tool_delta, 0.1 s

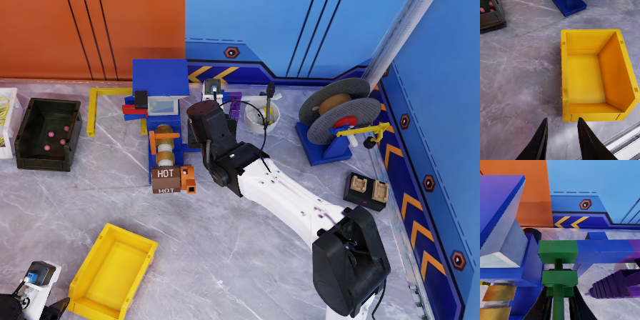R 18 663 503, -11 49 86, 99 0 12, 20. L -241 740 113, 23 74 63, 94 0 -34, 37. Camera 847, 12 85 51, 99 -14 0

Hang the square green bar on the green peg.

R498498500501499500487 L500500500500500500499
